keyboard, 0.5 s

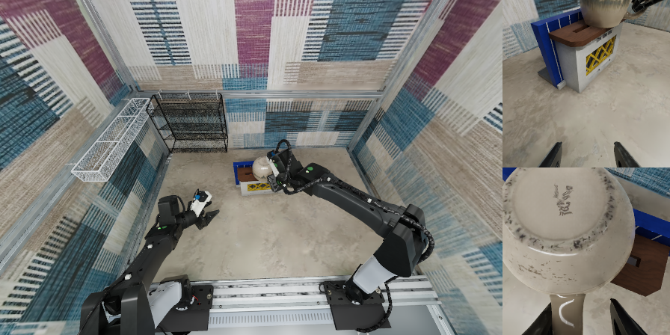R 89 601 426, -25 79 56, 90 -3 44, 47. L -169 669 334, 65 45 61, 68 1 -73, 51. Camera 799, -1 77 63, 100 1 0

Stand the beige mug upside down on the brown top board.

R> d3 r9 s6 L> x1
